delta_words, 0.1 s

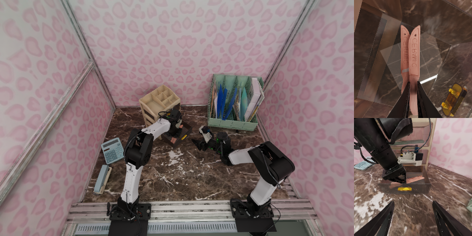R 115 774 495, -71 28 65, 68 1 74, 75. L -17 843 552, 19 95 26, 92 -8 -39, 16. Camera 884, -1 77 64, 100 1 0

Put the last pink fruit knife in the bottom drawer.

R right 0 open 1 L up 1 near 4 tipnear 1 cw 1 close 2
